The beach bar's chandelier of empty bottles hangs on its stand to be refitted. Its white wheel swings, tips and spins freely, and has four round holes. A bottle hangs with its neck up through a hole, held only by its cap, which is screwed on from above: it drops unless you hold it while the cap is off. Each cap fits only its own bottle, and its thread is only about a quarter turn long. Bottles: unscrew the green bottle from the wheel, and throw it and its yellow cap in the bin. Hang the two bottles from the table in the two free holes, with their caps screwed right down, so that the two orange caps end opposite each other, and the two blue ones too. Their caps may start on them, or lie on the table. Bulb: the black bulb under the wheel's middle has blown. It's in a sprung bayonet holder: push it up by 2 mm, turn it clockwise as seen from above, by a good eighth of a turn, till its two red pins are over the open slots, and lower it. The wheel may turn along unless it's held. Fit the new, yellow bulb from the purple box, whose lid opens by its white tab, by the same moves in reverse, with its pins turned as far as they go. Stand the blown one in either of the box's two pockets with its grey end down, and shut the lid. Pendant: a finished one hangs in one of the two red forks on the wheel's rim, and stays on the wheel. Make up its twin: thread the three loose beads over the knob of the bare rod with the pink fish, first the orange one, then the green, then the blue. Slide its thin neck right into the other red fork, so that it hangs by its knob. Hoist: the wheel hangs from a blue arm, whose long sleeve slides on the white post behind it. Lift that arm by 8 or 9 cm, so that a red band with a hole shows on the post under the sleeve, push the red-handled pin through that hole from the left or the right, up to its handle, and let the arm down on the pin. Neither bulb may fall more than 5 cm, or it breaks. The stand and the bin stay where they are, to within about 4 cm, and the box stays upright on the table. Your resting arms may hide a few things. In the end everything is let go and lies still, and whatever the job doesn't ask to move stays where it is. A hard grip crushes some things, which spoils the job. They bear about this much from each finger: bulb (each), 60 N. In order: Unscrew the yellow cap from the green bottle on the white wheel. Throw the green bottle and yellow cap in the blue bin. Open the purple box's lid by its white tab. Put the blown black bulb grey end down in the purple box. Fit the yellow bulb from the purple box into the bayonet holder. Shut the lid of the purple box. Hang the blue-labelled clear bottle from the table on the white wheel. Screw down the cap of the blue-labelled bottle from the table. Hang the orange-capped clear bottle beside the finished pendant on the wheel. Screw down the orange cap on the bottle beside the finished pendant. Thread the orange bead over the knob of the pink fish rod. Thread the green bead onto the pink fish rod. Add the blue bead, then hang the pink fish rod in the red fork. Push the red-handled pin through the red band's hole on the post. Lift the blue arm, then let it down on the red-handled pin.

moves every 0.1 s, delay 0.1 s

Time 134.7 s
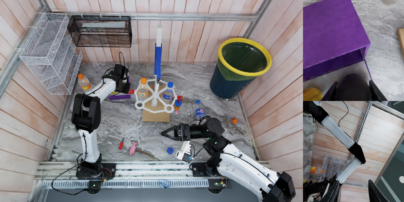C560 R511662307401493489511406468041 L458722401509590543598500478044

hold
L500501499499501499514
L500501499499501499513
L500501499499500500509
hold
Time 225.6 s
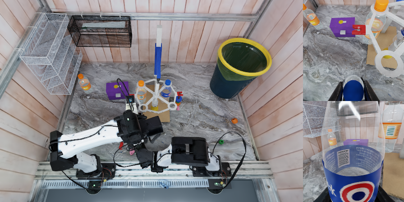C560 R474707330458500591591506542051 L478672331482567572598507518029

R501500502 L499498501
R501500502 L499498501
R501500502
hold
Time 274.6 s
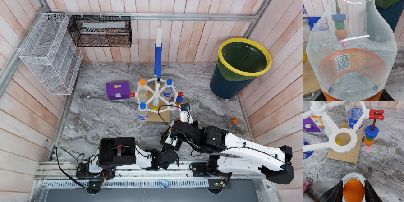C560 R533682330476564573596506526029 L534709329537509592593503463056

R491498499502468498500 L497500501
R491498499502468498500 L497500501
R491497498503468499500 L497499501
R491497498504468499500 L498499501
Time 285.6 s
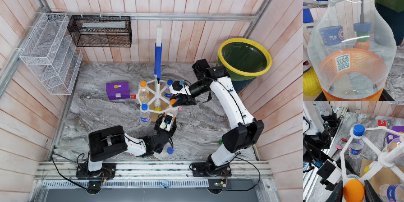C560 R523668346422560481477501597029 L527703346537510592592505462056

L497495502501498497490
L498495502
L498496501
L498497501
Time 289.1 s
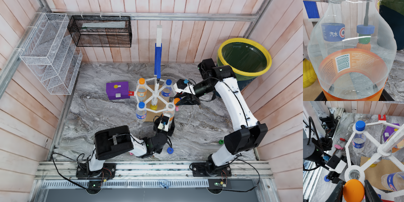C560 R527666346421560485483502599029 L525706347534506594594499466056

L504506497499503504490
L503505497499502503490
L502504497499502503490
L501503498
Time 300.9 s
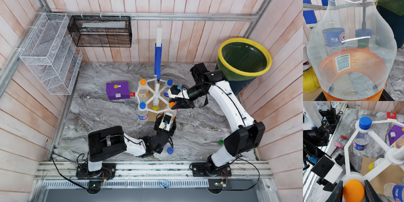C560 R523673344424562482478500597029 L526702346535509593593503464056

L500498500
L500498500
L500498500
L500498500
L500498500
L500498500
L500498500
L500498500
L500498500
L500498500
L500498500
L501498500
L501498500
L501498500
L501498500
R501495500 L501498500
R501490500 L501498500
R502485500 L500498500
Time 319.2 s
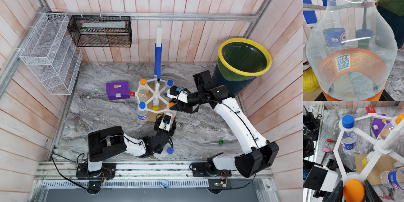C560 R522673345423563510512498599029 L526702345535509593593502464056

R500500506497530501500
R501500507497530501500
R502500507498530502500
R502500507497530502500
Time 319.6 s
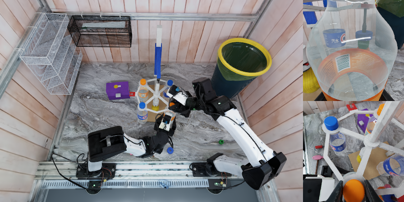C560 R523674345429564530538499592029 L526701345535508593593501464056

R503499507498531502500
R503499507498531502500
R504499507499531502500
R504499507499531503500
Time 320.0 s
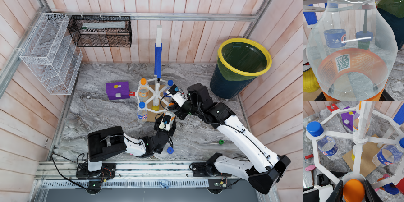C560 R523674345441565547562500578029 L526701345535508593593501465056

R505500507500531503500
R505500506500531503500 L500502500
R506500506500532503500
R506500506499532502500
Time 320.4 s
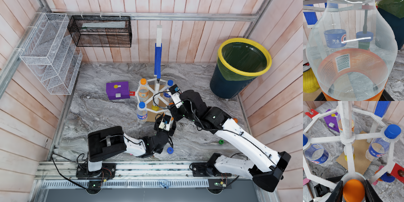C560 R523674346456565562581500558029 L526701346535508593594501465056

R506500506499531502500
R507500505499531502500
R507499504499531502500
R507499502499531502500
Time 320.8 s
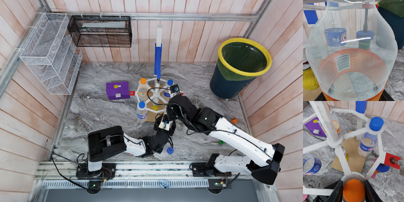C560 R524674346474566571594501534029 L525701346535508593594501465056

R508500502500531502500
R509500502500531502500
R509500501500531502500
R509500501500532502500
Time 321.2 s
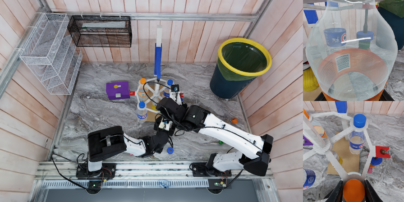C560 R524674346495566575600500507029 L525701346535508593594501465056

R509500500501532502500
R509500500501528502500
R509499500502525501500
R500500500500500500500
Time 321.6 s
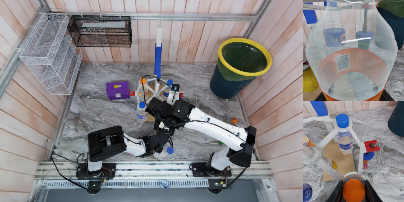C560 R525674346515568572598499481030 L526701346536508593593500464056

R500500500500500500500 L497501501
L497501501
hold
hold
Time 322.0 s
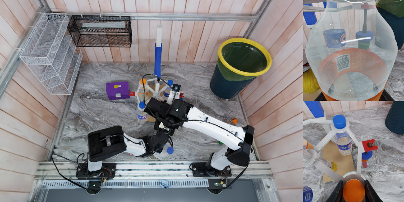C560 R525674346516567572598500478029 L526701346536508593593502464056

hold
hold
hold
hold
hold
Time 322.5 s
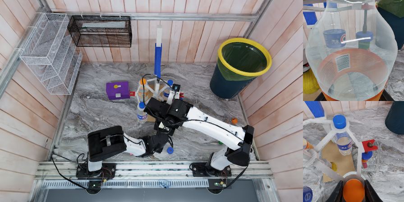C560 R525674346516568572598500478029 L526701346535508593593502464056

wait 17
R501500500501503500500
R502500500501506500500
R503499499502510501500
R504499499503513501500
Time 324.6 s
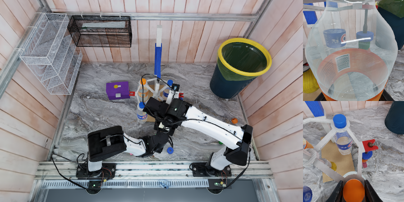C560 R525674346518568571597498478029 L526701346535508593593501464056

R500500500500500500500
R500500500500500500500 L498501501
L498501501
hold
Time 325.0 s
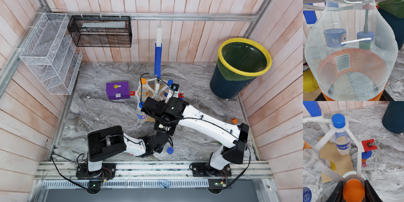C560 R525674346520568570597497475029 L526701346536508593593500464056

hold
hold
hold
hold
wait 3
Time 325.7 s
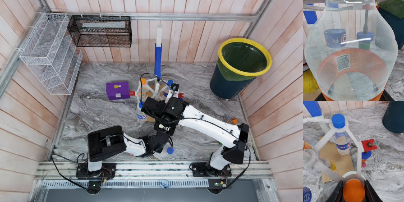C560 R525674346520568570597497475029 L526701346535508593594501465056

hold
hold
hold
R501500500500500500514 L500501500500501500525
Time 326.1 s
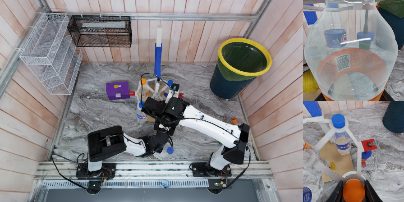C560 R525674346520568570597498475029 L526701346535508593594501465056

R501500500500500500511 L500501500500501500525
R500499500500500500507 L501501499499501498522
R499497501 L502499499499501495500
R499497501 L501499499499501494500
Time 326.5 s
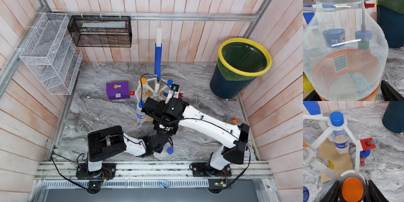C560 R525675346520569570597496475041 L525702346535509593593507465080

R499497501 L501499499499501494500
R498487498 L497498487499501495500
R498477495 L492497474499501496500
R511474501498498500513 L486497465498503500500
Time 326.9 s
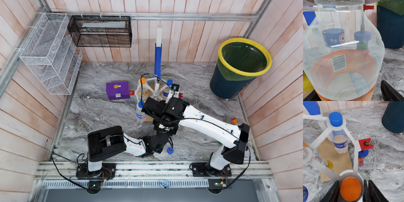C560 R525673345520569570597497475041 L525702345535509593593505464080

R525480506495496497513 L481492464498503503500
R538492510492494494508 L479492476497505508500
R544494513492493495500 L480497485496507513500
R534498509493492496500 L485505491496506515500
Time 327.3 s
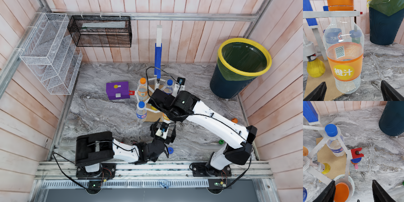C560 R533667348520571567597494477053 L522698334541511590591505458080

R529503509492489496500 L488511491495509518500
R527508510491488496500 L489516491494511521500
R523509509492489497500 L488515492495511519500
R525508508493488498500 L487515492495512520500
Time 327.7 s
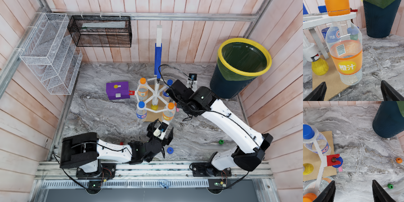C560 R547667350521576562598487483053 L519697331547519586586513450080

R526509507492486498500 L486518491494513521500
R523509507493488499500 L488518491494511520500
R522511506493486499500 L487519490494512520481
R522515506492484499500 L486520488493513521481
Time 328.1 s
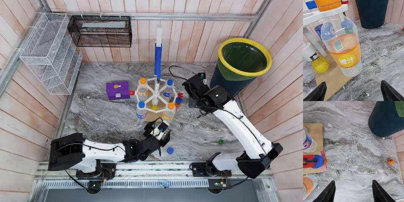C560 R558670351519581556598482492053 L516699329553531579577522440076

R519514506493486499500 L488516490494511518489
R520515506493485500500 L487514489494512517500
R520518506492484500500 L488514488493514518500
R515516505493486501500 L490510490494512515500
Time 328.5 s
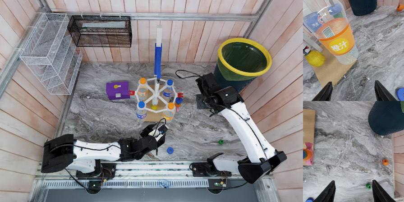C560 R568675351517586548598479503053 L513703325555545571566529431061

R516517506493485501500 L490508489494512515500
R518519506492484502500 L490509487493514516500
R515517506494487502500 L491507490494511513500
R517519506494486502500 L490507489493512514500
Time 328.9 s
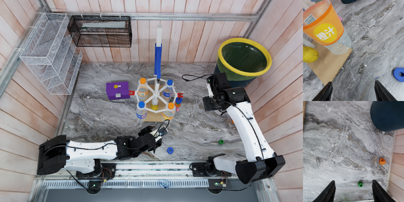C560 R578681350514591539597479514053 L509707322555557561553533422061

R517522507493484502500 L489509487493513515500
R516520508494487502500 L490506489494512513500
R518523509492486502500 L488507489494512513500
R520526510492485502500 L487508488493513514500
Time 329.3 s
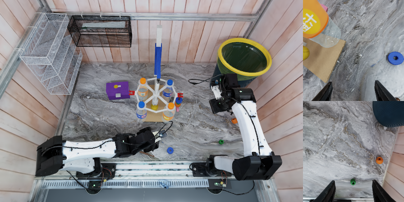C560 R586687350511594531595481525053 L506710319553568551540533414061

R519524509493487502500 L489506490494512513500
R522526508492486501500 L487507489494513513500
R523526509492485502500 L485510488493513515500
R521524508493487502500 L486510489494512513500
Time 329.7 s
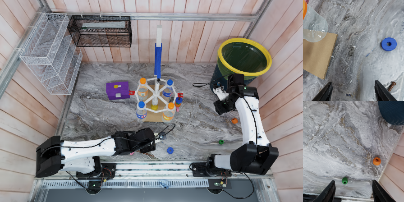C560 R594693351509597522592484536053 L503712316549577541526532409061

R523527507493487501500 L485510488493513514500
R524527507493486501500 L483513488492514516500
R522525506494488501500 L484512490493512514500
R525528505492487501500 L482513488492513515500
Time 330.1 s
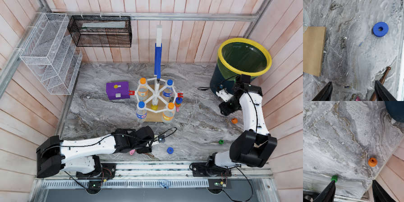C560 R603700351507599514588487546053 L499715313543585531512528405061

R527528505492486501500 L479514487491514516500
R524525504493488501500 L482512488492512514500
R527525504493487500500 L479513487491513514500
R529524504493486498500 L477514485490514515500
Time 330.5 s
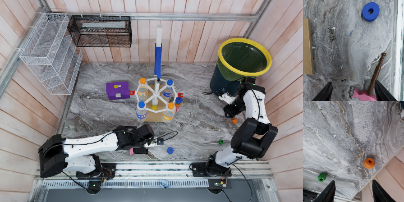C560 R612709351506600504583493555053 L494718311534592521499523403061

R527521504494488498500 L478512488490512514500
R527520504494489498500 L479510487490512513500
R525517504495489498500 L480509487491511512500
R524515504496490498500 L480508487491511511500
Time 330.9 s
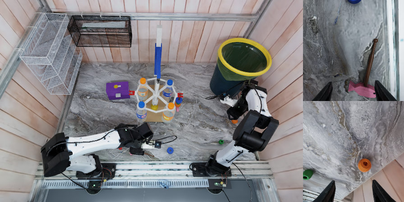C560 R619716352506600498577497564053 L489722308525596511486515402061

R521514503496492498500 L482508488492509510500
R515510502497494499500 L485505491493507508500
R513508502497495499500 L487504491493506507500
R511507502497496499500 L489503492494505506500
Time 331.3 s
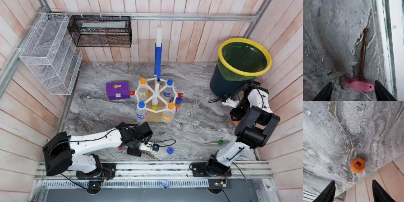C560 R624719352508600494572498570053 L485723306519598504478509403061

R511508501497496499500 L489504492494505506500
R511509501497496499500 L489504492494505506500
R511509500497497500500 L488503493494504506500
R511509500497497500500 L488503493494504506500
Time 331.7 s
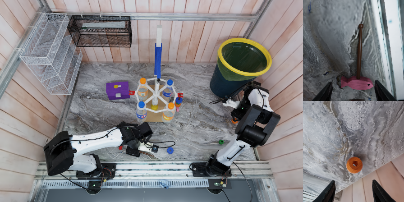C560 R627721352510599493569499572053 L484724305516599501474505404061

R509507501498498500500 L490502493495503506500
R507505501 L491502493495503505500
R505503501 L493501494496502504500
R504503501 L493501494496502504500
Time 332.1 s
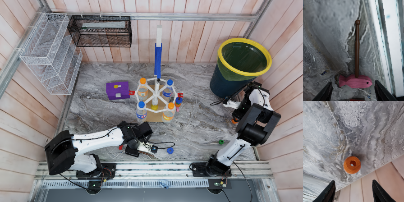C560 R629722352510599492567499574053 L482725305514599500472503404061

R503503501 L493501495496501503500
R503503501 L493501495496501503500
R502503500 L494500495497501503500
R501502499 L496500496498500502500
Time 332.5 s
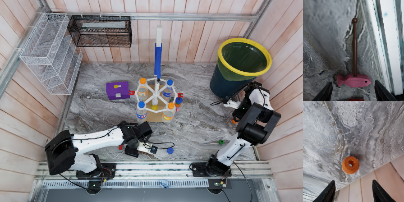C560 R629723352510599491567500574053 L481725304512599498471501404061

L498500498
hold
hold
hold
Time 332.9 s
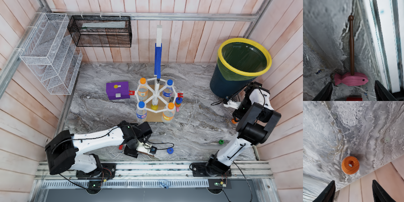C560 R630723352510599491567500574053 L481725304511599496471499404061

hold
R500506498499504500500 L500508501500500500470
R499512497498509499500 L500515501500500500470
R499519495498513499500 L500521501500500500484
R499522494498515499500 L498523500
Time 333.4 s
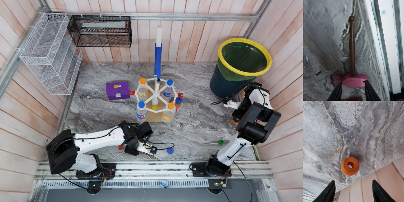C560 R630725352510599490570500572053 L481726304510599496471499404031

R497522492498514499500 L498521500
R497520493499511499500 L499517501
R497517494499508499500 L499514502
R498515496499505500500 L499513501
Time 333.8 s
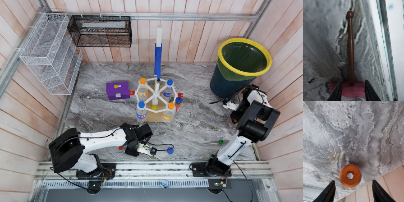C560 R630730351510599488577500564053 L481731304510599496471499404031

R498514496499504500500 L498513501
R497515495499503500500 L498513500
R497515494499503500500 L497513500
R497512495499503501500 L497511499
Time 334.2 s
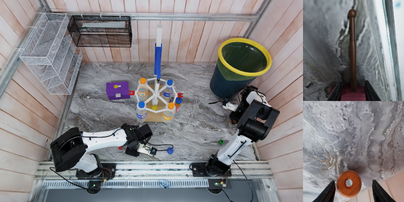C560 R630733351510599488578500562053 L481734304510599496471499404031

R497509495 L497508499
R497506495 L497507499
R496505495 L497506499
R496505494 L496506498
